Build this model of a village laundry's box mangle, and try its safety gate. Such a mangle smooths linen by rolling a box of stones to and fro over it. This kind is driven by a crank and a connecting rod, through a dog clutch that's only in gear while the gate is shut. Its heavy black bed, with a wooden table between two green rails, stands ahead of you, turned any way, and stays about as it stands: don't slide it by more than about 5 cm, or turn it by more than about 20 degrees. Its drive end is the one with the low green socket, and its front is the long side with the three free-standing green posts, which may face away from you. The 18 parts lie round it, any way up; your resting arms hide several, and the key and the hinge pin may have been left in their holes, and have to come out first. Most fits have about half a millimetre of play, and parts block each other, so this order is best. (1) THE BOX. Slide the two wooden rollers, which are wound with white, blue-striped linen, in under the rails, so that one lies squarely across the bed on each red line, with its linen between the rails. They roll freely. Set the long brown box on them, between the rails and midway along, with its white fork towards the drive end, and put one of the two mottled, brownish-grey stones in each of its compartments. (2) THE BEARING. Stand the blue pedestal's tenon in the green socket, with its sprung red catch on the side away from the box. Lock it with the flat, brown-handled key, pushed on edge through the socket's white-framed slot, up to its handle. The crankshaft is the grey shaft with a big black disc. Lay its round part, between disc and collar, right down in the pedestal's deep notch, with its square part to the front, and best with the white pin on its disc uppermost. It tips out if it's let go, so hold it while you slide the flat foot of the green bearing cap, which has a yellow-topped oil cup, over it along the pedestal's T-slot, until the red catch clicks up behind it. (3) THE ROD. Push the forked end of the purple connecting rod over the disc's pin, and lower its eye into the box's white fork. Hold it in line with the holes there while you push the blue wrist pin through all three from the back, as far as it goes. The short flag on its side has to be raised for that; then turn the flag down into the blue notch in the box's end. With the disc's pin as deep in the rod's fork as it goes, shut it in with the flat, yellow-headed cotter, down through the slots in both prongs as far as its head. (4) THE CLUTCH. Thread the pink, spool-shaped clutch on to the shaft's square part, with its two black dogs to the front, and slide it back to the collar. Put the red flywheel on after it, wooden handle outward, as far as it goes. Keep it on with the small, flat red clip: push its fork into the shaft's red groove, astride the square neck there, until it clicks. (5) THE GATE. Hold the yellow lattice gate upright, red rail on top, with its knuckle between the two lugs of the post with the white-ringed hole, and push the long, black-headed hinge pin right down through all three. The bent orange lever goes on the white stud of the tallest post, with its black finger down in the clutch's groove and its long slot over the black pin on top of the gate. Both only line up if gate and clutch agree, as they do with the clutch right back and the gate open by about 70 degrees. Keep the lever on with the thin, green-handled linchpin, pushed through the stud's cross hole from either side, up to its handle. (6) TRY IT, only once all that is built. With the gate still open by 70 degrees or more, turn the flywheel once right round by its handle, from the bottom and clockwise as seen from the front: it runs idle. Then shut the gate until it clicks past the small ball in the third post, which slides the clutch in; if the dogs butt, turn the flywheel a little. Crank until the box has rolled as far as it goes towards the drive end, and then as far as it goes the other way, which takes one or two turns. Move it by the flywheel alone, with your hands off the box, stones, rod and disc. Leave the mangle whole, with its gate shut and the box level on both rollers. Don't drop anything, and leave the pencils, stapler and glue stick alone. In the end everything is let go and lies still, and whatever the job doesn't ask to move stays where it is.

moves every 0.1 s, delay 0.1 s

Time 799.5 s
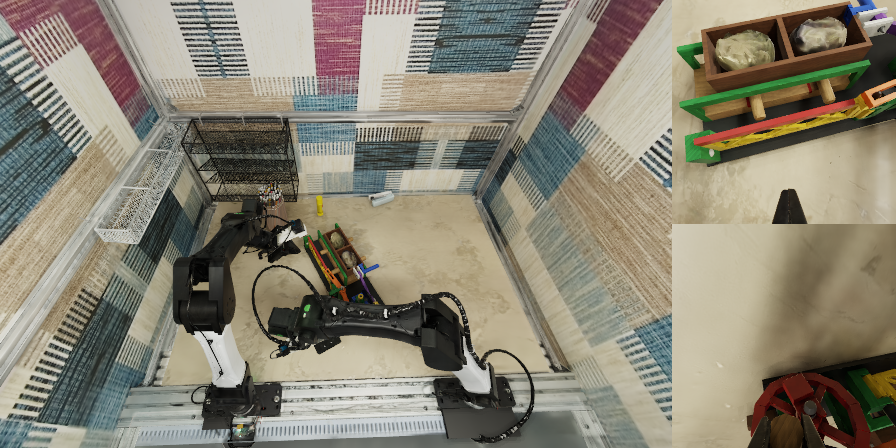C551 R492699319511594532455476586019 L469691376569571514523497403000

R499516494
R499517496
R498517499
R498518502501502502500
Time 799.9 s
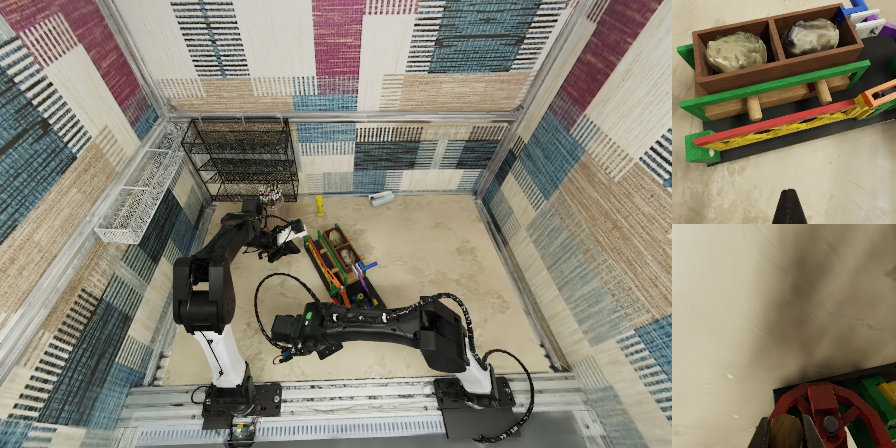C551 R493704317511594532455476586019 L469691376569571514523497403000

R497517504
R496518506
R495520507
R495523508
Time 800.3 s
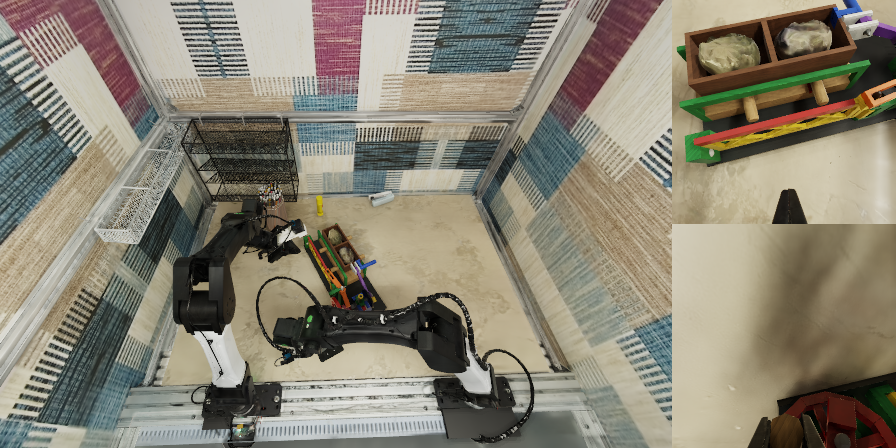C551 R493707317511594532455476586019 L469691376569571514523497403000

R494524511
R494526513501500499500
R494527515
R493526518
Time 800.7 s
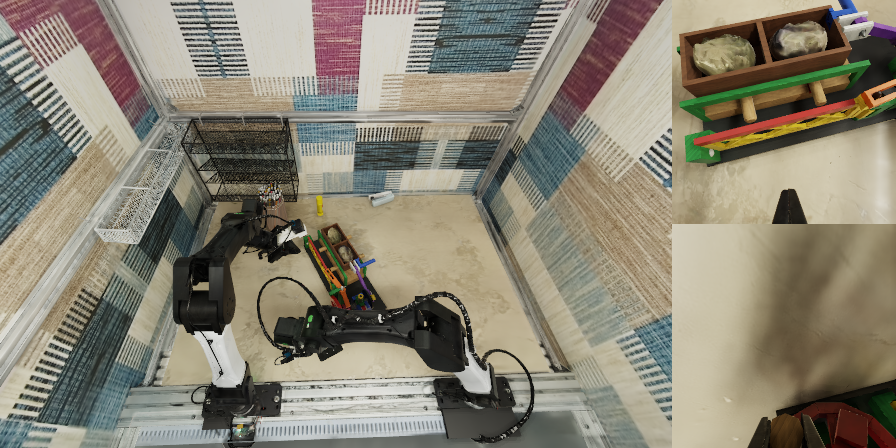C551 R493710318510594532456476586019 L469691376569571514523497403000

R492522521
R491518521
R492514518
R493511518
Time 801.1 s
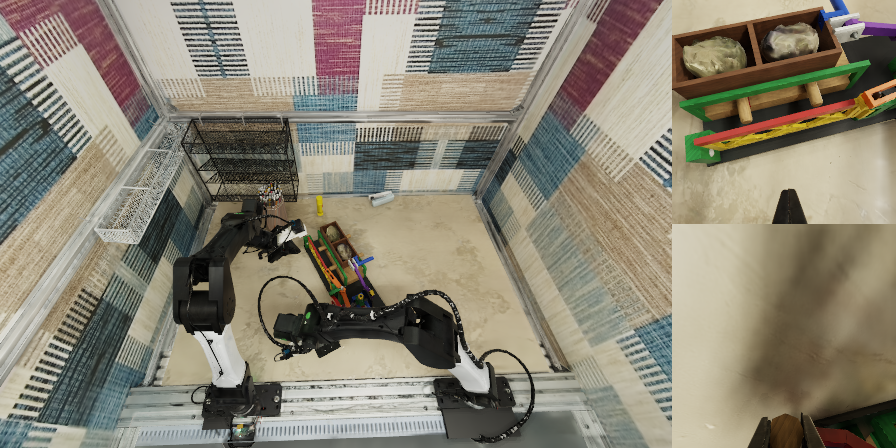C551 R491714322510595531456477587019 L469691376569571514523497403000

R494509518502500498500
R493509519
R494508518503500498500
R494506516503499499500
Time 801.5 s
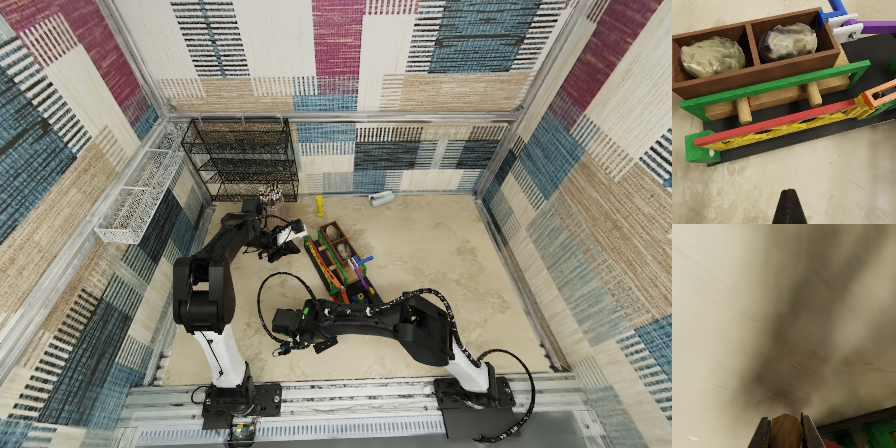C551 R490715324511595530457477587019 L469691376569571514523497403000

R494504516503499499500
R495504514503499499500
R495504514504499499500
R496504512504499499500
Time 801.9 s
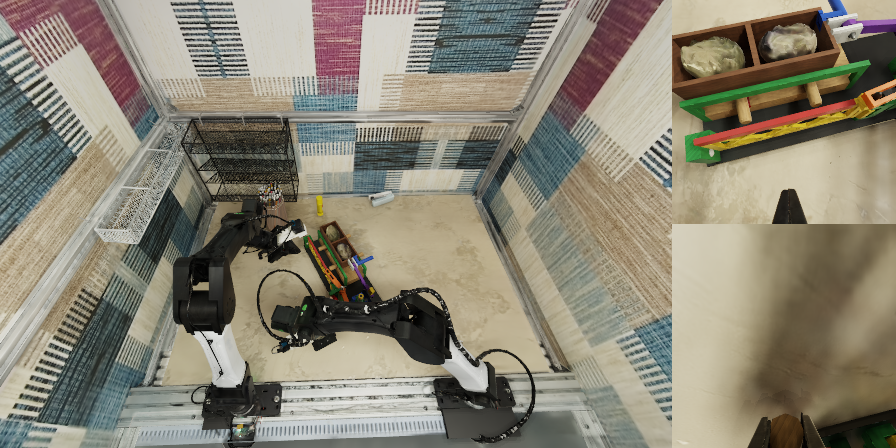C551 R489715325511595529457478588019 L469691376569571514523497403000

R496504512504499499500
R496504512504499500500
R496504512504499500500
R497504511504500500500
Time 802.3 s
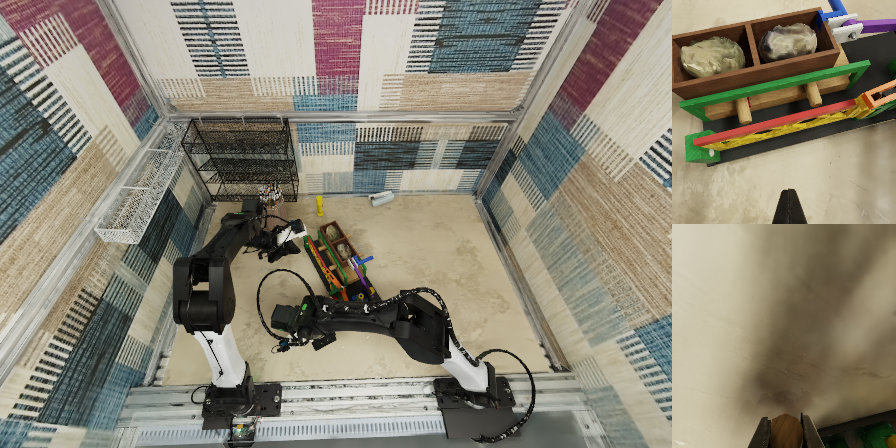C551 R489715326510595530456478587019 L469691376569571514523497403000

R498503508504500499500
R500503503
R502503499
R503502497
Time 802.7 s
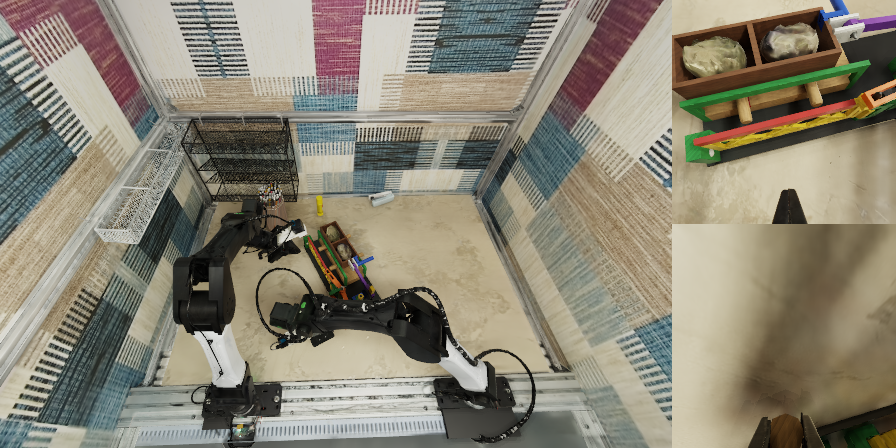C551 R487716329510594534456474586019 L469691376569571514523497403000

R503502496
R503502496
R503502496
R503502497
R504502497
R504502498
R504502498
R504502498498500499515
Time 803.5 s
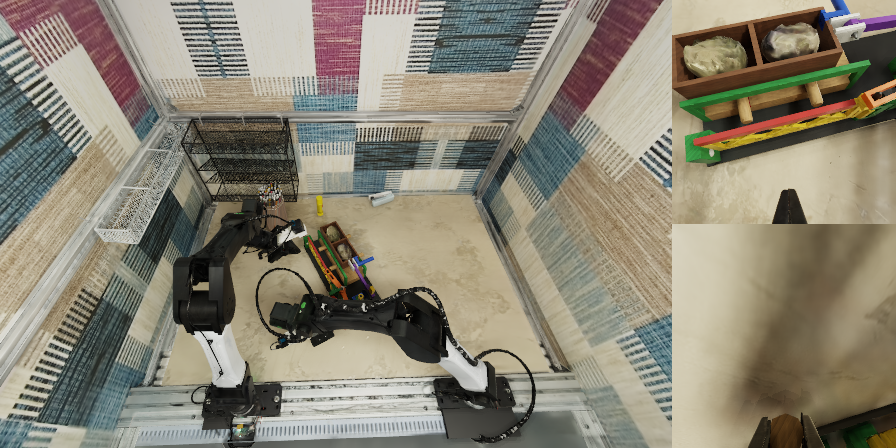C551 R487716329510594534456474586019 L469691376569571514523497403000

R503502497498500499515
R502501498499500500510
R496500499
R495500500
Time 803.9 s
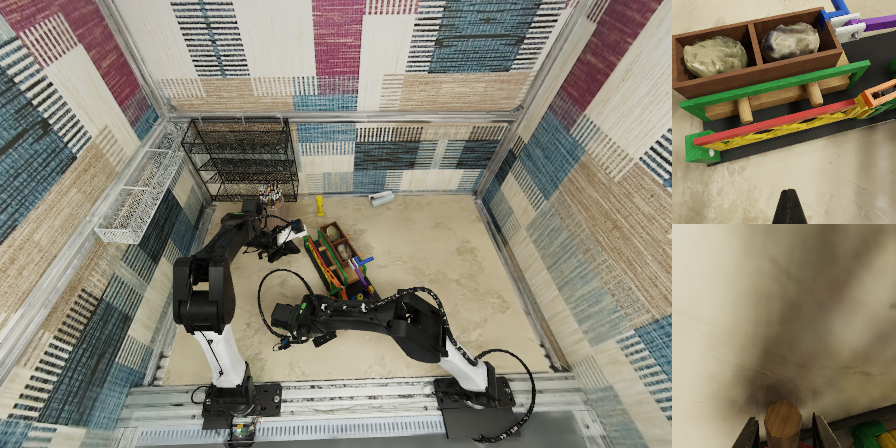C551 R490717328514593533455476586033 L469691376569571514523497403000

R493499500500500503500
R494499500500500503500
R494498500
R496491497
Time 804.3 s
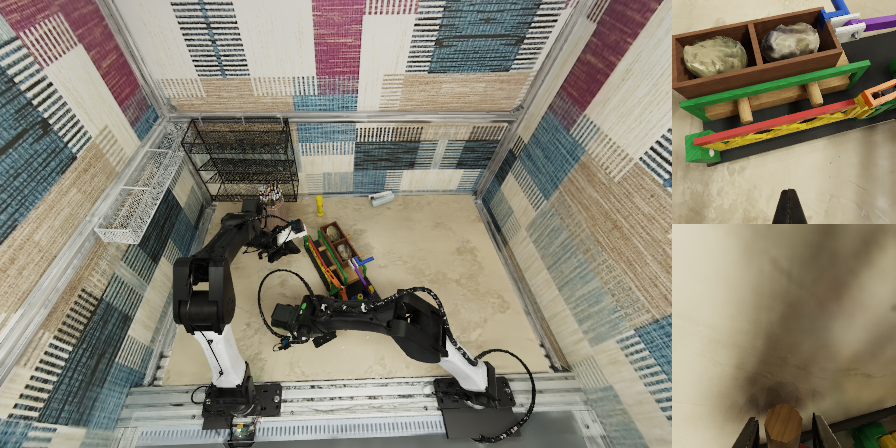C551 R489717329513593533455476586033 L469691376569571514523497403000

R498484493500500500500
R497477492
R495471490
R494470488
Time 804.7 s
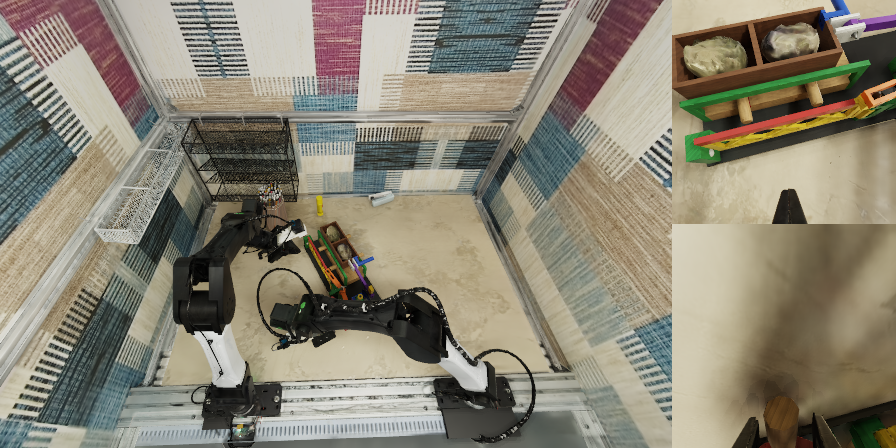C551 R488713328512594533456475586033 L469691376569571514523497403000

R496472486
R494474486501499500500
R490474487501499501500
R493482491
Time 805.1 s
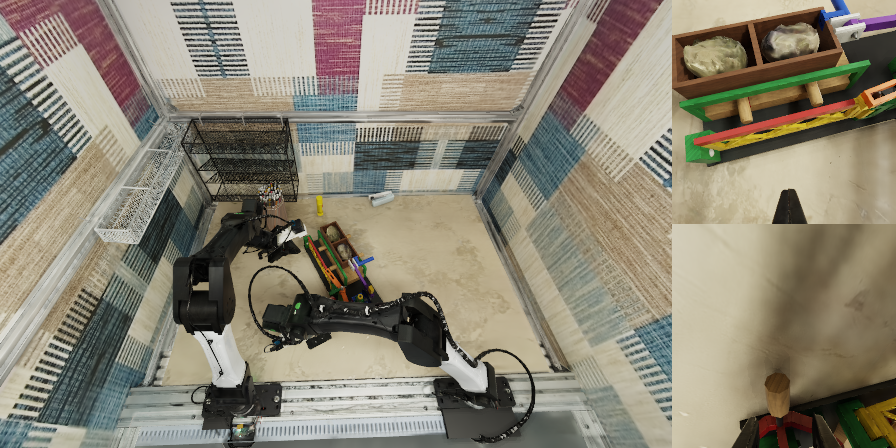C551 R485706324510594534456474586033 L469691376569571514523497403000

R497489494
R503499497
R504501498500500497500
R502501498
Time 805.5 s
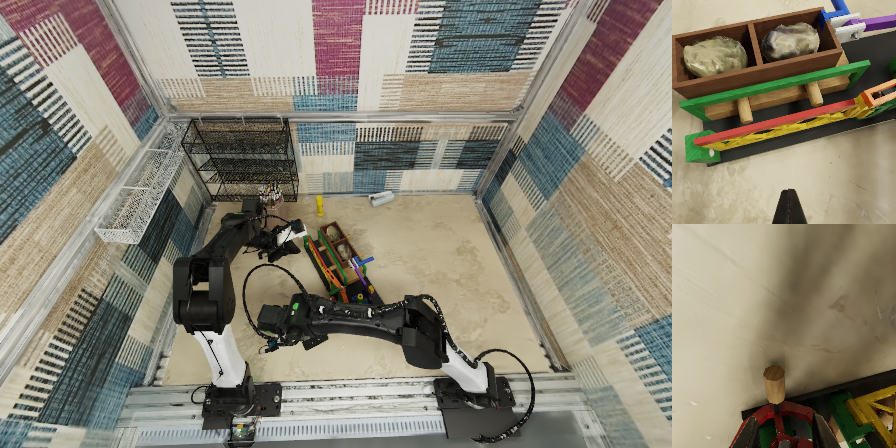C551 R484703323509594534456473586033 L469691376569571514523497403000

R501501498
R501501498
hold
hold
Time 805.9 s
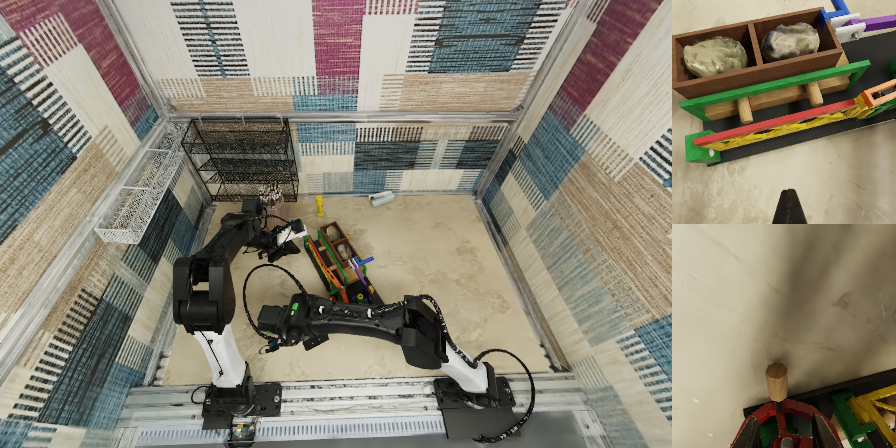C551 R484703323510594534456474586033 L469691376569571514523497403000

hold
hold
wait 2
R504486505500503501507 L495500497499497505540
R508472510499506502507 L489500494497493511540
